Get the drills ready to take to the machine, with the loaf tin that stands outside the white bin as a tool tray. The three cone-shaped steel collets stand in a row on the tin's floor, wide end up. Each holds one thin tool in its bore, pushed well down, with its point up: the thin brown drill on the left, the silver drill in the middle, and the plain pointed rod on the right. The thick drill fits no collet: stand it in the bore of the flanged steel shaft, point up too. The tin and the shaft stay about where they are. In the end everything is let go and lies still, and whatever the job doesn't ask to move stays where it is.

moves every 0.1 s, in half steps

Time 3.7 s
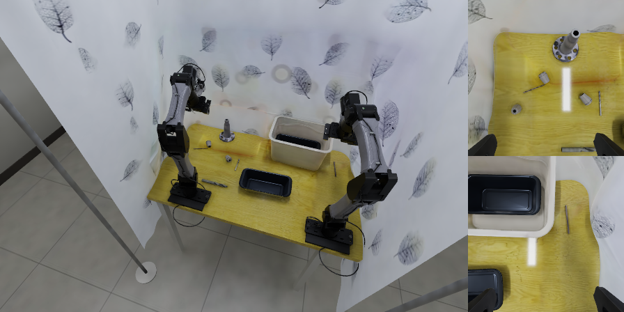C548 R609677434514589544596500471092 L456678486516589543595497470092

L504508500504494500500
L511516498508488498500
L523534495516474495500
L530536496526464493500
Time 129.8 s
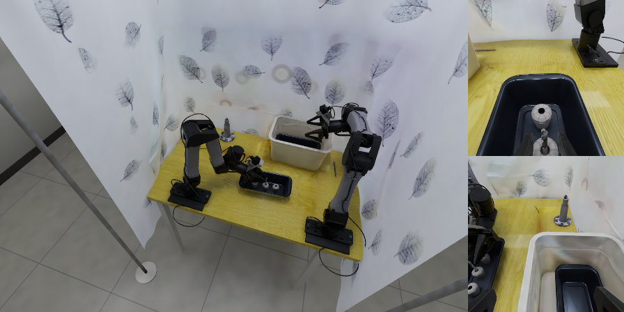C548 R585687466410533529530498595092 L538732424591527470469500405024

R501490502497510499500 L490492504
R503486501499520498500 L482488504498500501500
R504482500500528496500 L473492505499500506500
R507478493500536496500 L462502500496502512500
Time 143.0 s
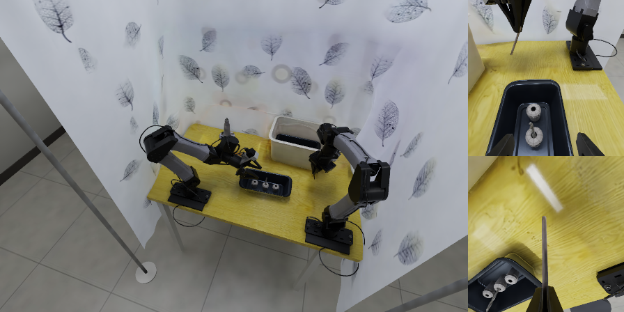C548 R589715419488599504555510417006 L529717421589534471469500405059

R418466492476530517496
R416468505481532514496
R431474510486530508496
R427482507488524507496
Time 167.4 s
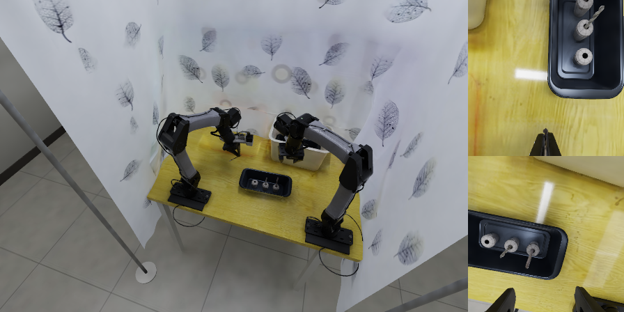C548 R559703427500598518600500495056 L506720450545588483477493403004

L559456443489506471498
L561454446488504470498
L566452443489504467498
L576448432490508464498
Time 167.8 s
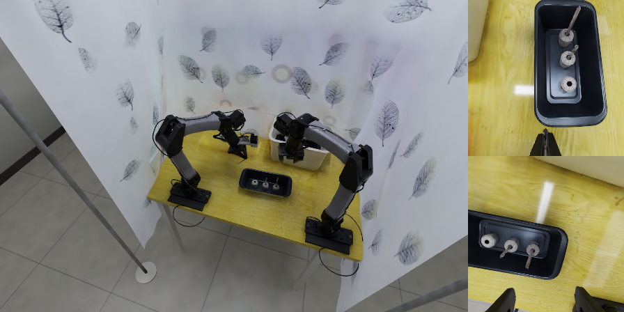C548 R559703427500598518600500495056 L515716443554581479472494404004

L561452446490506469498
L561452446490508469498
L562454441489510467498
L566452429490514464498
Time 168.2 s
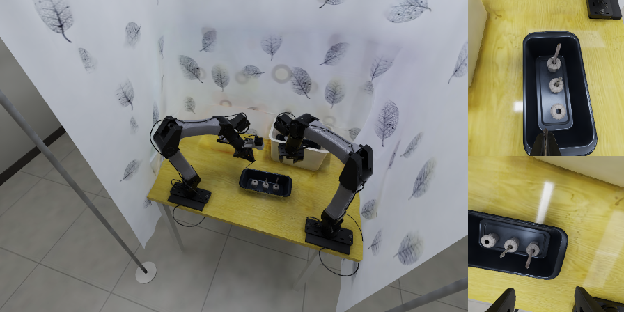C548 R559703427500598518600500495056 L523713435563574475467496406004

L563450426490520457498
L555450433491524451498
L539464457491524447498
L527476476490522445498
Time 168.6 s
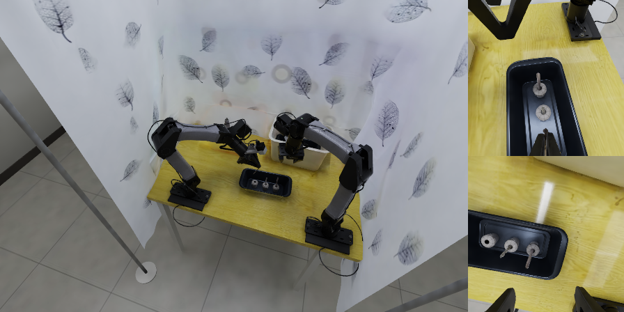C548 R559703427500598518600501495056 L529714426571561466458499409004

L517486485490516457498
L512482493493512466498
L514474492497510476498
L510478494496508482498
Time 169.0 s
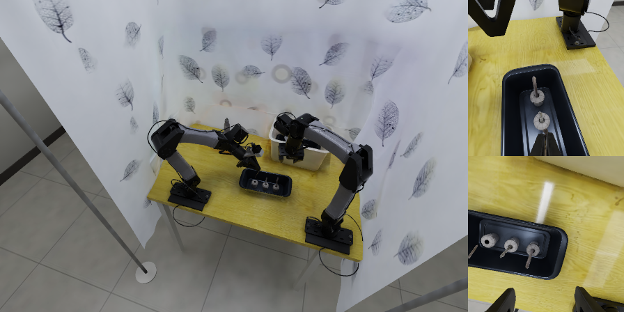C548 R559703427500598518600501495056 L529716426577552462455501411004

L505486492495506489498
L502496492493506493498
L502498492494504494498
L501500494494504494498
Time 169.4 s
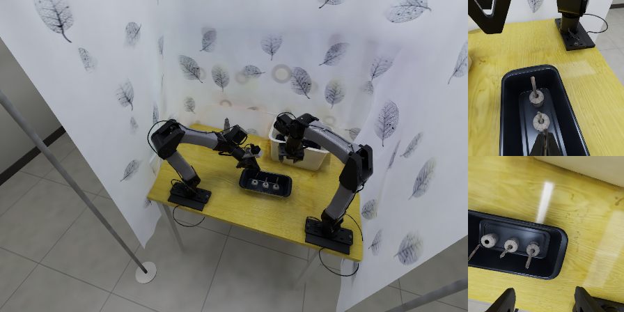C548 R559703427500598518600501495056 L529718425577550461454502411004

L501498494492504495498
L504492495492504495498
L506490494494504494498
L507490493493504497498
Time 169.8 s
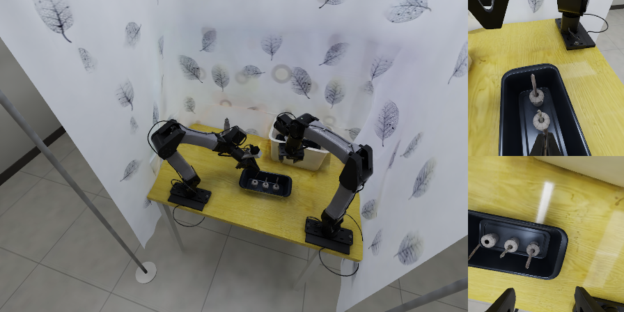C548 R559703427500598518600501495056 L528719426578549461455502411004

L505490492493504497498
L505490492493504497498
L506488494496504498498
L505490497
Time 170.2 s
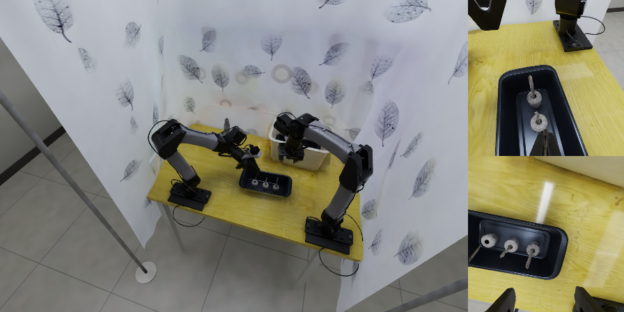C548 R559703427500598518600501495056 L528719425578548459453500411004

L504490500
L504490500
L506490501
L506490501
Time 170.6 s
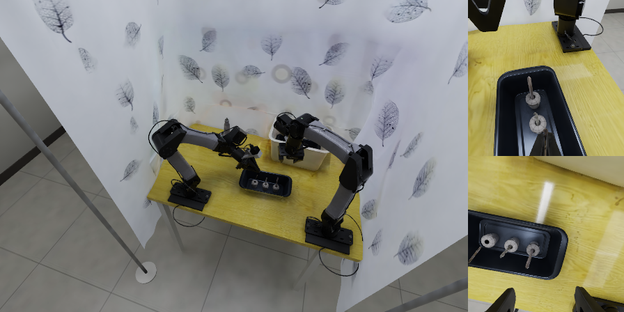C548 R559703427500598518600501495056 L529718425578548459453500412004

L504492502
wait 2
L499504498
L499504498
L497504499
L497504499
L497504499
